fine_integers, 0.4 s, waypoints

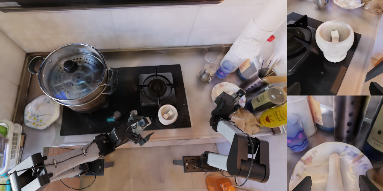R 327 -488 113, 59 -70 -39, -77 -64 -1, 65. L 183 -19 137, 43 -76 -49, -87 -49 0, 92. Camera 28 5 924, 37 -2 -93, -3 -100 0
32727,-48838,11330,20725,-9745,13826,6529,18339,-1888,13715,20196,-11781,11840,9192

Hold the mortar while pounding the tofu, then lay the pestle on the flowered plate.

31749,-47165,17631,23240,-10789,10764,6566,18337,-1885,13710,20256,-11783,11924,9220
